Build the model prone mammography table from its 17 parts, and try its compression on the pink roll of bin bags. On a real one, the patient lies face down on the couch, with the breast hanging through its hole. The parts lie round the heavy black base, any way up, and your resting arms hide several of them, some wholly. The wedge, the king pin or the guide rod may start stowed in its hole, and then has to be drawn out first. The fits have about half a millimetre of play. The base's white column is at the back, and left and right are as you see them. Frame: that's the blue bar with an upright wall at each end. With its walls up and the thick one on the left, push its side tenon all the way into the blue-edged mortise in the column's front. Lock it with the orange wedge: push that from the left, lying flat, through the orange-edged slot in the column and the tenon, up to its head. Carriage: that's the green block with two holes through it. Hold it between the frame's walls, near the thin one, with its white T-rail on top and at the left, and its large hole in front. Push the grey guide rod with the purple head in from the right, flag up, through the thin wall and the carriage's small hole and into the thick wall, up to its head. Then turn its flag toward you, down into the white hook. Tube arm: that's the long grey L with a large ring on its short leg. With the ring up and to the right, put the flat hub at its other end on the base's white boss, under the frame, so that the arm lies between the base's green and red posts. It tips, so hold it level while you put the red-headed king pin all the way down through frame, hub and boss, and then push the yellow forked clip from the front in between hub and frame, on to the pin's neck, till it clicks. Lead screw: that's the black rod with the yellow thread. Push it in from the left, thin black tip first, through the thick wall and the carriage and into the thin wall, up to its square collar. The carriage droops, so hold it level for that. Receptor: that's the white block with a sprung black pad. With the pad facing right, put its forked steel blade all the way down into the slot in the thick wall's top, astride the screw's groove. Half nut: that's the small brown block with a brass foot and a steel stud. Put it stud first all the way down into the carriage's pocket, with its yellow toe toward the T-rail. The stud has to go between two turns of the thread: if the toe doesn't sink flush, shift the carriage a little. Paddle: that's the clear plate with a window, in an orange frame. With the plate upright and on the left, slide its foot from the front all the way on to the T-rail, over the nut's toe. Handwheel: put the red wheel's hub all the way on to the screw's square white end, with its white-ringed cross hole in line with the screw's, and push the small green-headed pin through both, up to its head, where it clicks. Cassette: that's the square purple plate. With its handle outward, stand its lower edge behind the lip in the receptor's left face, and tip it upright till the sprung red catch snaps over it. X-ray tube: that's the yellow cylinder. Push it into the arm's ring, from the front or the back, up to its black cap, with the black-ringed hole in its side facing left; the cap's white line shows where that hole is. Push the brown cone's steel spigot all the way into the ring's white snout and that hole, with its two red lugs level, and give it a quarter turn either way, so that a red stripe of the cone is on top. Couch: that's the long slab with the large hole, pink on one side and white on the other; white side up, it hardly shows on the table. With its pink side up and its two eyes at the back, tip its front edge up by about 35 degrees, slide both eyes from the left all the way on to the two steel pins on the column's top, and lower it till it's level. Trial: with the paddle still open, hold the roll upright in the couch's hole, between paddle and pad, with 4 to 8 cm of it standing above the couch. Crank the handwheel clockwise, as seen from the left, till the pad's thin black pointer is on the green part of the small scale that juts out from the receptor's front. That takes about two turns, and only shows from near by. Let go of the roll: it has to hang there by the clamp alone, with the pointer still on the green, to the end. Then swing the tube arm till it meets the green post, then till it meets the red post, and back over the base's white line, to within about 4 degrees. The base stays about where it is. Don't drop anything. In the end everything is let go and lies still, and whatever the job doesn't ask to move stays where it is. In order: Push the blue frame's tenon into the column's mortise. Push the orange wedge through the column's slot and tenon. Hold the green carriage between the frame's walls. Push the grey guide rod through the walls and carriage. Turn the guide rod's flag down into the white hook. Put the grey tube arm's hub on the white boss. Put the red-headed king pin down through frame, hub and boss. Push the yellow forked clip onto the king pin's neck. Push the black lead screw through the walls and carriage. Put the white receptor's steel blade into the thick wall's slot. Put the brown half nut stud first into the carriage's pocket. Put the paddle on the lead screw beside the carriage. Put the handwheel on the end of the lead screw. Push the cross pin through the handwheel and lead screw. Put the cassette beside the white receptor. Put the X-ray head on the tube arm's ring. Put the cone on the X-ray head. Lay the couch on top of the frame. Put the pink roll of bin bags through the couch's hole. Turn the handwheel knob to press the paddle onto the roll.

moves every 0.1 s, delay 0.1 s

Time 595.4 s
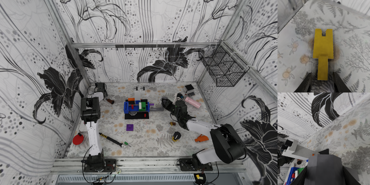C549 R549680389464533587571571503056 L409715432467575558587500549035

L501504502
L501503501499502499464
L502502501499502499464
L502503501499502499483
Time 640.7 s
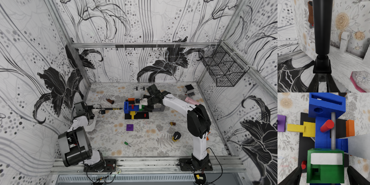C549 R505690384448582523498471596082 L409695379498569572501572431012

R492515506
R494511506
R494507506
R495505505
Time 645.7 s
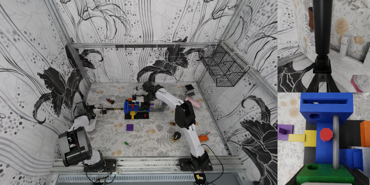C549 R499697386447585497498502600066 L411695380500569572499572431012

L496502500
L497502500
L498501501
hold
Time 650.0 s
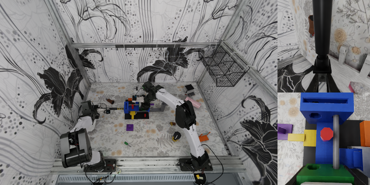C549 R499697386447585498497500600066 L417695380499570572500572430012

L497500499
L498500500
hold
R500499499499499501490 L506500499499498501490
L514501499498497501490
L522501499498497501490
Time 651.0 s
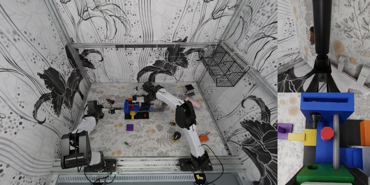C549 R500697386447585498497500600066 L427695380500570571499571430012

R498499499 L513502498499495501490
R498499500 L511502498499495501490
R498499499 L512501498500495502490
L512502500500497501490
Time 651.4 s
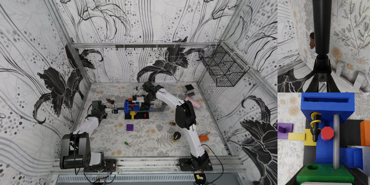C549 R500697386447585498497500600066 L432695380498571570500570429012

L515502501
R498499499 L509502501
L509502501
L509502501
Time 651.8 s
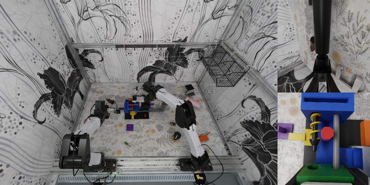C549 R500697386447585498497501600066 L436695380498571570499570429012

L509502501
L507502501
L505502501
L504502501
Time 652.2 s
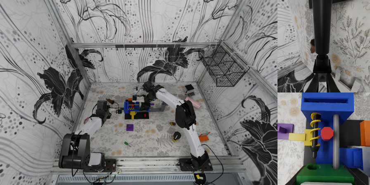C549 R500697386447584497497501600066 L438695380498571571500571429012

L503502501
L502502501
L501502501
L501502501
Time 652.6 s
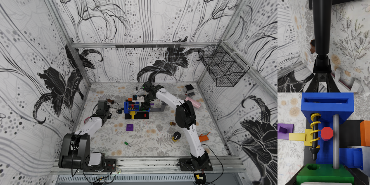C549 R500697386446584497497501600066 L439695380498571570500570429012

L500502501
L499502501
L498502501
L497501501
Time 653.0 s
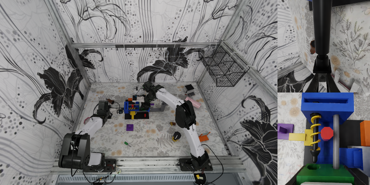C549 R500697386446584497497501600066 L440695380498571570500570429012

L498501501
L498501501
L498501501
L498501501
L498501501
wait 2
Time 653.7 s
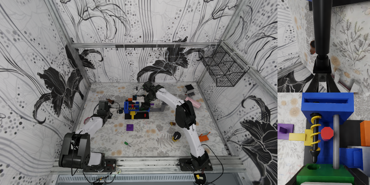C549 R500697386446584497497501600066 L440695380498571570501570429012

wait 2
L502500500
L506500500
L507500501
L508500501500500500490
L508500500
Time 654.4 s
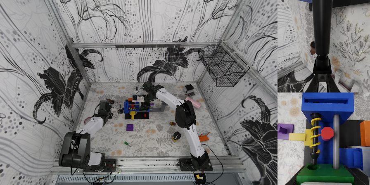C549 R500697386446584497497501600066 L441696380497571571500571429012

L509499500
L510499500
L511499500
L511499500
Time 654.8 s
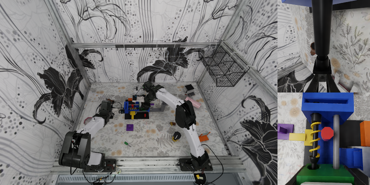C549 R500697386446584497497501600066 L443696380496570571500571430012

L511499500
L508499500
L506499500
L505499500
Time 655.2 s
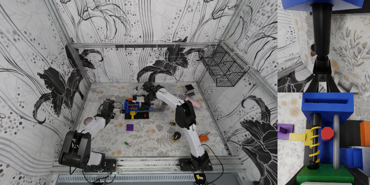C549 R500697386446584497497501600066 L444696380495570571501571430012

L505499500
L505499500
L505499500
L504499500
L503499500
hold
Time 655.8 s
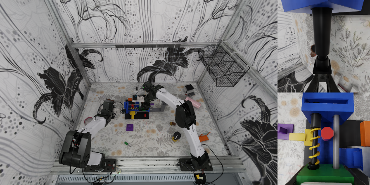C549 R500697386446584497497501600066 L445696380496570571501571429012

hold
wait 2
L503499500
L505499499
L514499499
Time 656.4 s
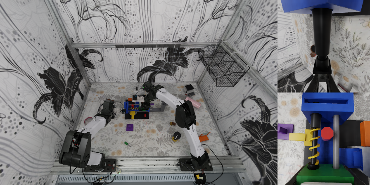C549 R500697386446584497497501600066 L445696380496571570500571429012

L523499500
L530500500
L528500500
L521500499
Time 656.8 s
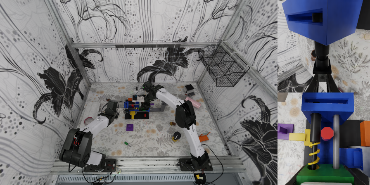C549 R500697386446584497497501600066 L451696381496571570500571429012

L513500499
L508500500
L506500500
L507500500
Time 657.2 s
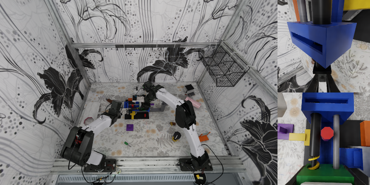C549 R500697386446584497497501600066 L457696381497571571500571429012

L508500500
L509499500
L508499500
L508500500
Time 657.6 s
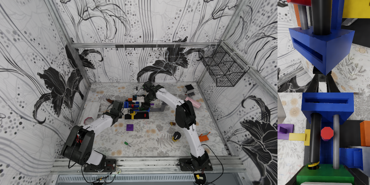C549 R500697386446584497497501600066 L459696381496571570500570429012

L508500500
L508500500
L508499500
L508499500501501499490
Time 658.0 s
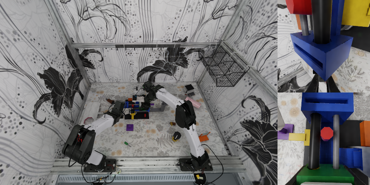C549 R500697386446584497497501600066 L461696381496571570500571429012

L506499500
L505499500
L505499500
L505499500
L505499500
L504499500
L504499501
L504499501
L504499501
L504499501
L504499500
L504499501
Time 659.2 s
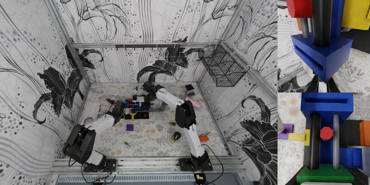C549 R500697386446584497497501600066 L462696381496571571500571429012

L504499501
L502500500
L500500500
L501500500500501499518
L501500500500501499518
L500500500500501499515
L490502500
L488503500499497502500
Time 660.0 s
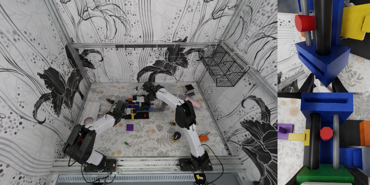C549 R500697386446584497497501600066 L465695381500570571500571430028

L490503499499498502500
R500500500500500501518 L490502499499498502500
R500500500500500501518 L490503499499498503500
R500500500500500501516 L492502498499498503500
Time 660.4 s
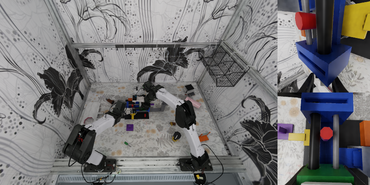C549 R500697386446584497497501600067 L465695381501570571500571430029

R502502498 L494502497
R503503497 L496502497
R503502497 L496502497
R502501497 L499491489499499500500
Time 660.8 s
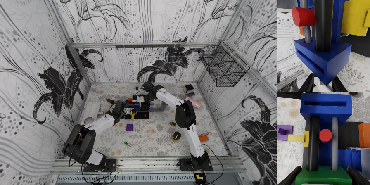C549 R499697387445583498496500600083 L464695381500570571500571430029

R502499498 L501479480498499498500
R502499499 L506472481496498491500
R502497500 L511472486494497484500
R501497500 L516476494490497479500
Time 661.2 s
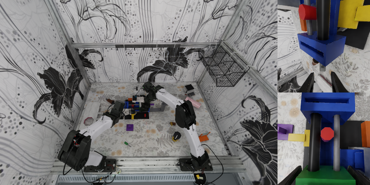C549 R499698386445584497496501600083 L463691376500572570502570428029

R501497499 L520480496488498476500
R501497499 L520480496488497474500
R501497500 L522481495487498473500
R501497500 L523481495486498473500
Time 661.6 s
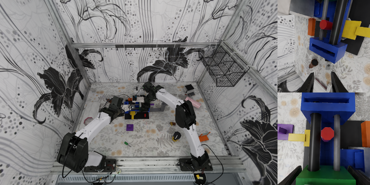C549 R499697386445584497496501600083 L466684376512576564518561423029

R501498500 L523480495486498473500
L523479495485498473500
L522480493484499473500
L521478493483499473500
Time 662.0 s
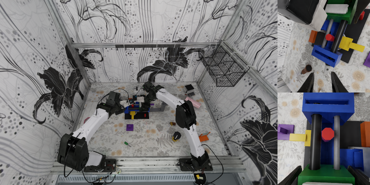C549 R499697386445584497496501600083 L470678376528578556534547418029

L521476492483499473500
L521474491483499474500
L521473489483499474500
R506493501 L520471489483499474500
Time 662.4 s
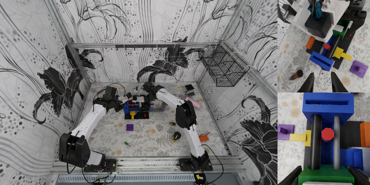C549 R499696386445584497496501600083 L473670375543577547545527415029

R511485502 L519469488482499473500
R515477502 L516477490486500480500
R517469504 L513486492490501486500
R520464504503500501500 L511494493493502491500
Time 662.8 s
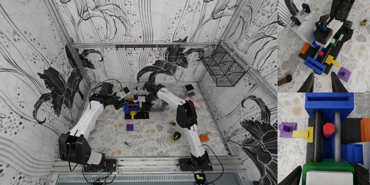C549 R502695385447584496497503600083 L476663373556572541551509414029

R522462503 L509495496495502494500
R529465501502501500500 L508495499497502495500
R534469501 L507495500498501495500
R533476499501502500500 L506495500499501496500
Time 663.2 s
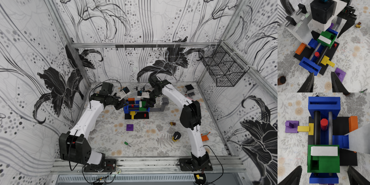C549 R510683387446584500499500600083 L477663372559572537551502414029

R535481497501502499500 L504496500
R536484494501502499500 L502496501
R539485493501502498500 L501498501
R528490496
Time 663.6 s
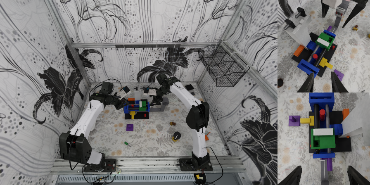C549 R522676387447585504504498600083 L479661372562570536550500413029

R528490495501502499500
R531492493501502499500
R538491490501503498500
R529491494
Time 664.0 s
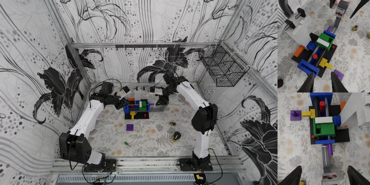C549 R532671384448585507508497600083 L479661372562570536550500413029

R530492495502502498494
R532496493502503497494
R539499490501504496500
R531498494501503497500
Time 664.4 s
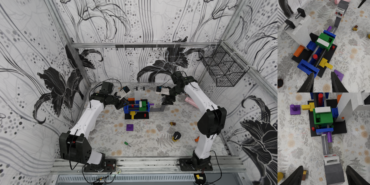C549 R541668383449585511511494599077 L479661372562570536550500413029

R532500499503504496494
R534506501503505495494
R541510502504507493500
R531506505504505495500
